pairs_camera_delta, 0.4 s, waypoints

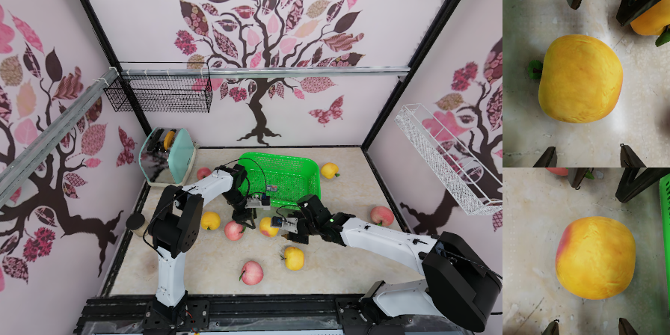R 128 234 759, -51 32 79, 12 -89 44, 47. L 9 208 780, 52 75 41, -13 54 -83, 46. Camera 795, 0 -65 -76

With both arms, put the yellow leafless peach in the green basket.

R: position x=-7 y=+6 z=+31 rotation rx=+1.8 ry=-1.0 rz=+0.7 grip=-1 | L: position x=+10 y=+25 z=+24 rotation rx=+1.4 ry=-0.3 rz=-1.0 grip=-1
